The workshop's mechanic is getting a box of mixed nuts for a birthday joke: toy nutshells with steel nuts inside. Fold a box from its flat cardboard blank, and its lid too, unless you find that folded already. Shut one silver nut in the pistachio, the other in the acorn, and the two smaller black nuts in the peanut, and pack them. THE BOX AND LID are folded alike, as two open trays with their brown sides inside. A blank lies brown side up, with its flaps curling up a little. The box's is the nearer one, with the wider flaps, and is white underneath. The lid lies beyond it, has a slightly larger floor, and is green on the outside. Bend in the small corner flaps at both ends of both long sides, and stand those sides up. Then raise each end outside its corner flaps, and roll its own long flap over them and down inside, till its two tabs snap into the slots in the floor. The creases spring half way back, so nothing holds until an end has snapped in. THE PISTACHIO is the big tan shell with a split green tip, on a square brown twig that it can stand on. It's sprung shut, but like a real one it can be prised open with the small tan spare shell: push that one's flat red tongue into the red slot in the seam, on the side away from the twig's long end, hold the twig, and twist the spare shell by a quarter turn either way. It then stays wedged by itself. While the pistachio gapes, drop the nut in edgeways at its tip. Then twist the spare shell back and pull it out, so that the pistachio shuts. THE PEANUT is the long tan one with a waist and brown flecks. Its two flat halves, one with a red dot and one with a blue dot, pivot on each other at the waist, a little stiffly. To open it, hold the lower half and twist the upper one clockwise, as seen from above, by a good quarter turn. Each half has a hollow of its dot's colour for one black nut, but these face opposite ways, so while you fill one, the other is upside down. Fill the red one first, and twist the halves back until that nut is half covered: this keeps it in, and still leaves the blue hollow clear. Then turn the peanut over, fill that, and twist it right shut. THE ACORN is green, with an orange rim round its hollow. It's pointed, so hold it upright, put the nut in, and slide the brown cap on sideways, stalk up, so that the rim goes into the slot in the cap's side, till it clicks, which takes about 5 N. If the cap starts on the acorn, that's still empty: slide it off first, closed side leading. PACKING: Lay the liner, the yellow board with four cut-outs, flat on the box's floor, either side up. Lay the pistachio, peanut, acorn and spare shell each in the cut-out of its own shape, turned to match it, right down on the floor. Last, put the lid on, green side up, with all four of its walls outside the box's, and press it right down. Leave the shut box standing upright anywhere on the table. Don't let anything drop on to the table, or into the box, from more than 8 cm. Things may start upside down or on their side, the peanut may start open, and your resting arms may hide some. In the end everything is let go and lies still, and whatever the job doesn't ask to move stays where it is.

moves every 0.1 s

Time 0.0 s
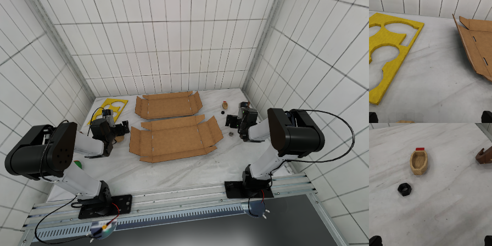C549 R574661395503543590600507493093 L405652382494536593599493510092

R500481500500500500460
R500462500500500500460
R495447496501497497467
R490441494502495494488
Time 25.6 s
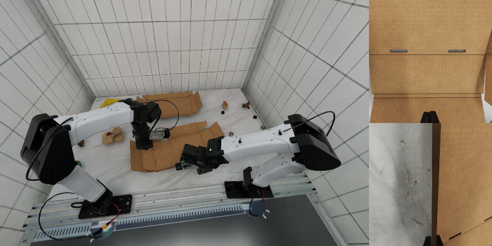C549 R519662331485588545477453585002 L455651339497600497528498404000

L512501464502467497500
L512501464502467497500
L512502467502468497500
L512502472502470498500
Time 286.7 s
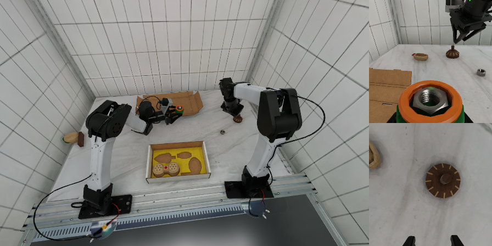C549 R568652396540585534569496428032 L493642398594502534533511406048

R530504511508516495500 L500508498
R525500510508513494500 L500508498
R522498509508511494500 L500507498
R519496508507509494500 L500507498
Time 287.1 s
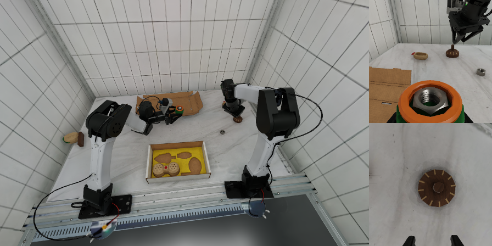C549 R570654397543584533564498423032 L493643398594502534533510406048

R518496507506507494500 L500507498
R518496506505507494500 L500507498
R518495506505506494500 L500507498
R518495506505506494500 L500507498
R517495506505506494500 L500506498
R517495506505506494500 L500506498
R517495506505506494500 L500506498
R517495506505506494500 L500506498
R517495506505505494500 L500505498
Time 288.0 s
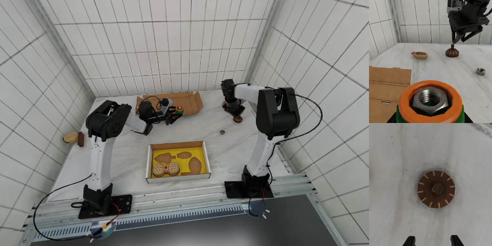C549 R571654397543584533562498422032 L493643398594502534533510406048

R517495506505505494500 L500505498
R517495506505505494500 L500505498
R516495506505505494500 L500505498
R516495506505505494500 L500504499
R515495505504505494500 L500504499
R512496504504504495500 L500504499
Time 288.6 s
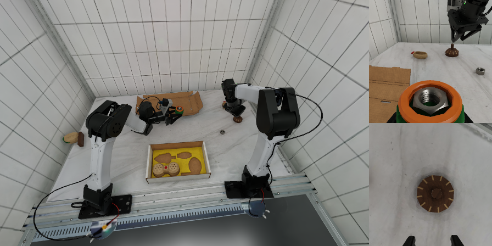C549 R572654398544583533562499421032 L493643398594502534533510406048

R512497504503504495500 L500504499
R511497503503504495500 L500504499
R511497503503504495500 L500504499
R511497503503504495500 L500504499
R511497503503504495500 L500504499
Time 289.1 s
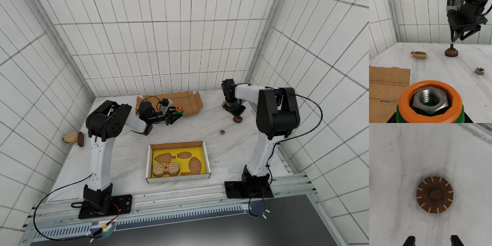C549 R572654398545583533561499421032 L493643398594502533533509406048

R511497503503504496500 L500504499
R511497503503504496500 L500504500
R510497503503504496500 L500503500
R510497503503503496500 L500503501
R510497503503503496500 L500503501
R511497503503503496500 L500503501
R510497503503503496500 L500503501
R510497503503503496500 L500503501
R510496503503503496500 L500503501
R510497503503503496500
R510497503503503496500
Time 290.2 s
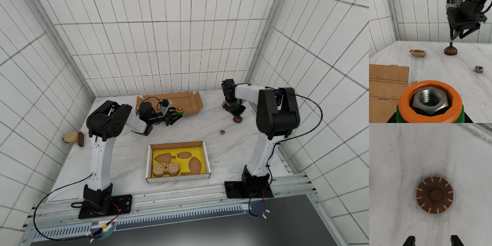C549 R572654398545583533561499421032 L493645398594503533533509406048

R510497503503503496500
R510496503503503496500 L500498501
R510496503503503496500 L500498501
R509497503502503496500 L500498500
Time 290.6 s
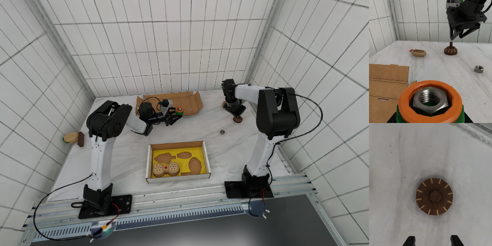C549 R573654398546582534561499421032 L493645398594503533533509406048

R509497502502503496500 L500498501
R508497502502503497500 L500498500
R508497502502503497500 L500498501
R508497502502503497500 L500498500
R507497502502503497500 L500498500
R507497502502503497500 L500498500
R507497502502503497500 L500498500
R507497502502502497500 L500498500
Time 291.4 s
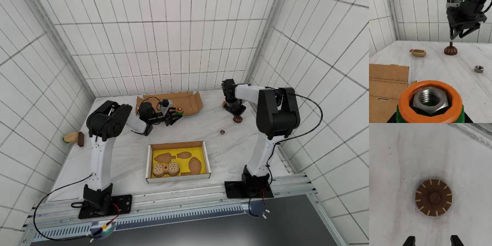C549 R573654398547582534560499420032 L493645398594503533533509406048

R507497502502502497500
R506498502502502498500
R506498502502502498500 L500498500
R506498502501502498500
R505498502
R505498502
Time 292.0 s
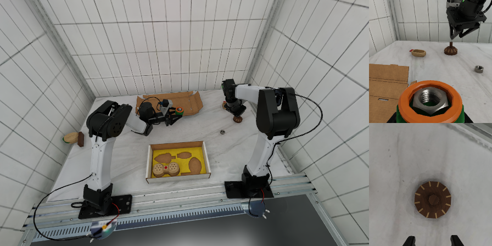C549 R574654398547581534560498420032 L493645398594503533533509406048

R505498502
R505497502
R505497502
R505497502
R505497502
R504497502
R503497502
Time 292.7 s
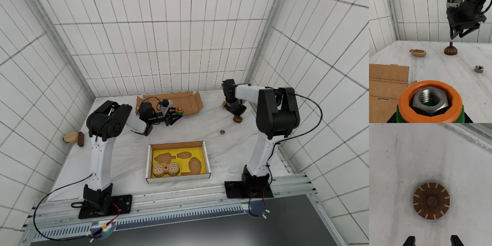C549 R574654398548581533559498420032 L493645398594503533533509406048

R503497502
R502498502
R502498502
R502498502
R502498502
R502497502
R501498502
R501498502
R501498502
R501498502
R505504505502508500500
R508510509502516500500
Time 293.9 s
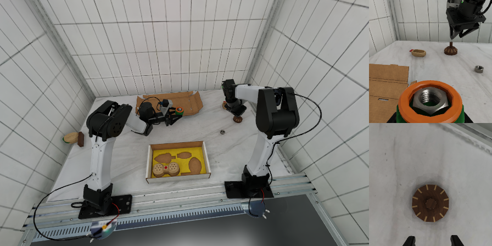C549 R575655399550581532556498417032 L493645398594503533533509406048

R511515511502522500500
R512516509501524499500
R510510503501518499500
R510507500501514499500
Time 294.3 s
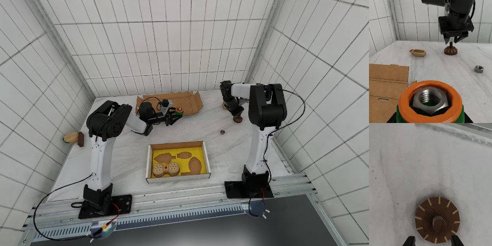C549 R577661404555580523539499408032 L493645398594503533533509406048

R509505498501510499500
R509506500500508499500
R506505500500506499500
R505505500499504500500
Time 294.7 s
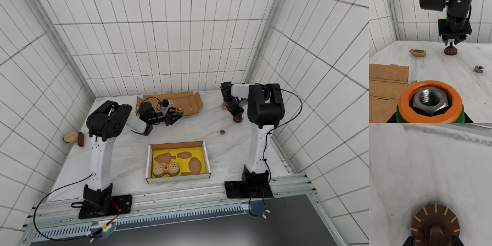C549 R579663405557580519532500405032 L493645398594503533533509406048

R505504500
R506505500
R506506500
R504506501
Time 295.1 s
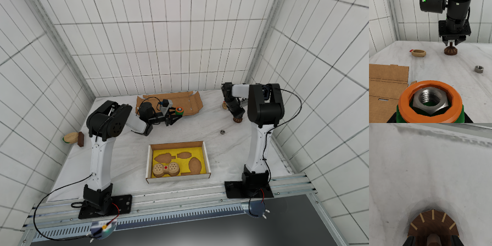C549 R581664405558580518529500404032 L493645398594503533533509406048

R502505500
R501504499
R500503499
R500503498
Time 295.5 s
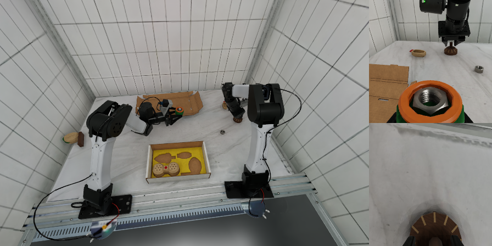C549 R581665406558580518529500404032 L493645398594503533533509406048

R500503498
R500503498
R500503498
R500503498
R500503498
R500502498
R500501498
R500501498
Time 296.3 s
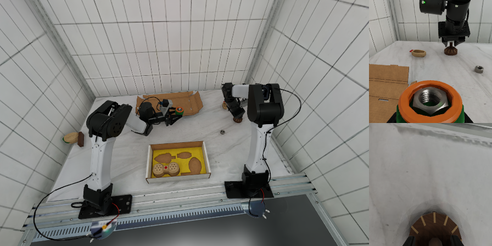C549 R581665406558580518529500404032 L493645398594503533533509406048

R500501498
R500501498499499500468
R500501498499499500468
R500501498499499500486
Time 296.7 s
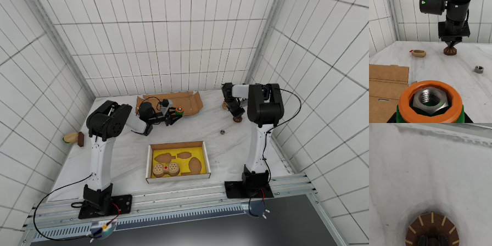C549 R581665406558580518530500405011 L493644398594503533533509406048

R500501498499500500490
R500501498500500500490
R500501498500500500490
R500501498
R500501498
R500501498
R500501498
R500501497
R500501497
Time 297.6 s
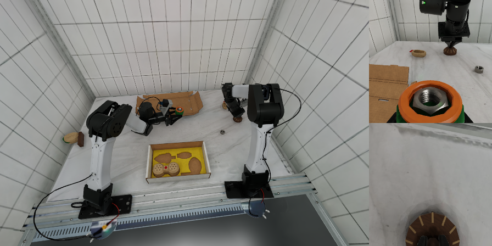C549 R582665406558579518530500405011 L493644398594503533533509406048

R499501497
R500501497
R499501497
R499501497
R500501497
R500501497
R499501497
R499488497 L492501510499499498490
R500475497 L484501520498499497490
R491465498500494500490 L481502526497499496490
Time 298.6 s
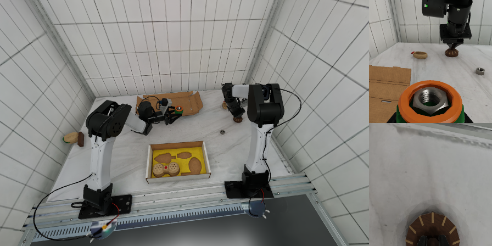C549 R582664405558580517530498405011 L492642400594501534533509406048

R482456501501488501490 L479506529496499495490
R463453503503476501490 L484515523493500496490
R447453505505466502490 L489521516492501497490
R435459504504458503490 L494518510493502498490
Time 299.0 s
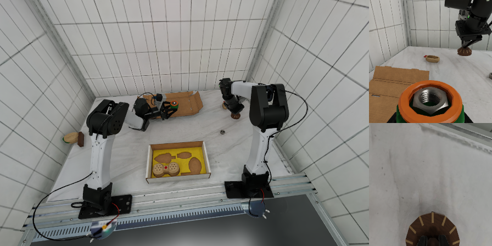C549 R573654403553579529550498413011 L486641407593497536536506407048

R432466505504455503490 L496515508495502499490
R433468508504455503490 L497514506496501499490
R433467509505454504490 L499515505496501500490
R431465509505454504490 L499517504495501500490
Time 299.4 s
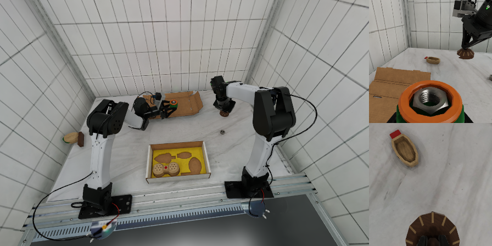C549 R555648401535581548582498443011 L485640408593496536536506407048

R430464508506453504490 L499518504495501500490
R428463507506452505490 L499518504495501500490
R427463506506452505490 L499518504496501501490
R426461506506452506490 L499518504496501501490
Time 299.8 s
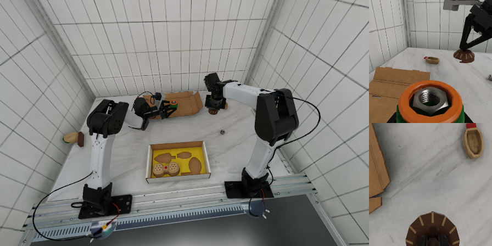C549 R539644401510582556599500483011 L485640408593496535535505407048

R424455507508451507490 L499518504496501501490
R424452507509452507490 L499518504496500501490
R426456505508453507490 L499518504496500501490
R430463502506456506490 L499518504496500501490
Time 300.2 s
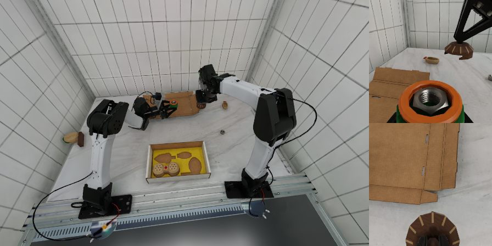C549 R521633403481579559596504526011 L485640408594496535535505407048

R434471499503458505490 L499518504496500501490
R442481496502464504490 L499518504496500501490
R447486495502468504490 L499518504496500501490
R455493494501476504490 L499516504496500501490
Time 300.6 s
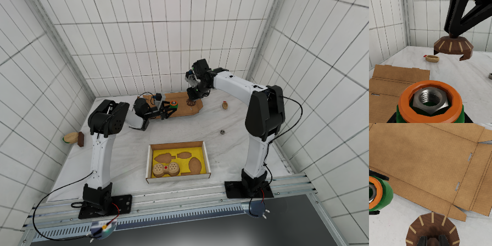C549 R508631404464578550584504554011 L485643408594497535535504407048

R459496495501481504490 L499512503497500500490
R466497496502486504490 L499505502
R470494497502489505490
R475490500503491506490
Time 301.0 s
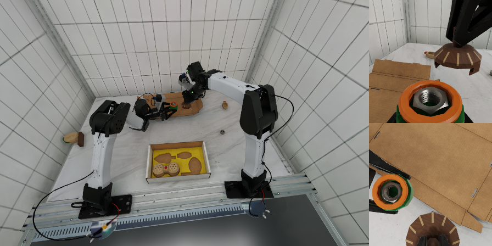C549 R502634402460580545577504563011 L485645409593498536536503407048

R478488502504493506490
R481485503504494506490
R481483503504495507490
R482483503504495507490
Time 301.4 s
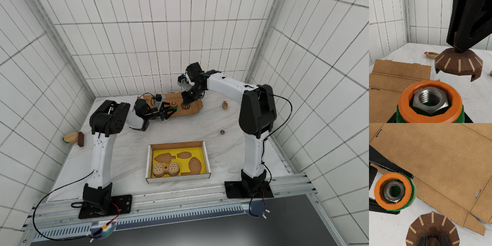C549 R502635402459580544576504564011 L485645409593498535535502407048

R482483503504495507490
R483483503504496507490
R483483503504496507490
R483483503504496507490
R483484503504496507490
R483484503504496506490
R483484502504496506490
R483484502504496506490
R484484502504496506490
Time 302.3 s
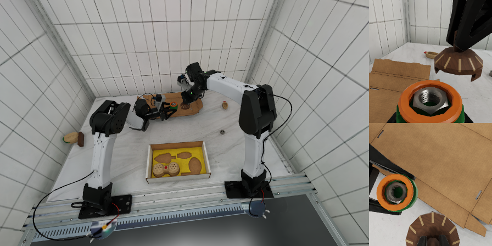C549 R501635402459580544576504565011 L485645409594498535535502406048

R484484503504496506490
R485484503504496506490
R485484503504496506490
R484484503504496506490
R484484503504496506490
R485484503504496506490
R485484503504496506490
R484484503504496506490
R500500500500500500490
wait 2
R495498499
R494496499
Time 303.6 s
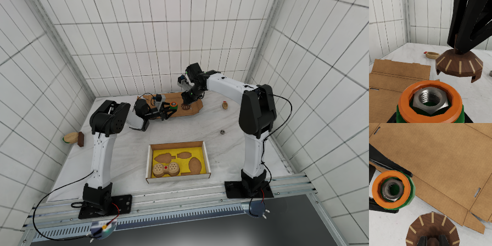C549 R502636402460581544577503564011 L485645409594498535535502406048

R494496499500498502490
R494496499
R494496500 L500500499
R494495500501498503490 L501500499
R494495501501498503490
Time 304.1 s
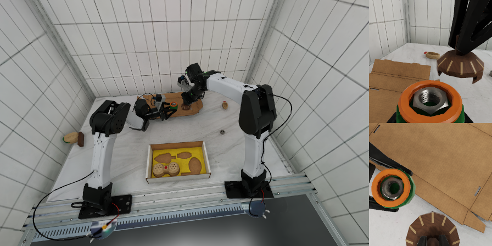C549 R502636402461581543577503564011 L485645409594498535535502406048

R494495501501498503490
R493495501501498503490
R493495501501498503490
R493495501501498503490
R493495501501498503490
R493495501501498503490
R493495501501498503490
R493495501501498502490
R494495501502499502490
R495495502
R496494502
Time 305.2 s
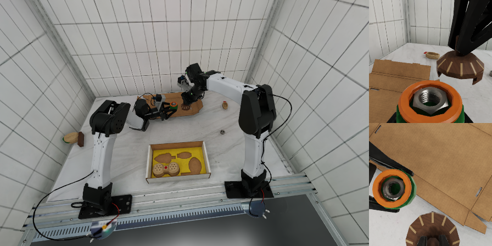C549 R502636402460581543576504564011 L485645409594498535535502406048

R497495502
R497495502
R497495502
R497495501
R497495501
R497495501
R497495502
R497495502
R497495501
R497495501
R498496501
R494491502502499503490
R486483503503497506490
R483479504504496508490
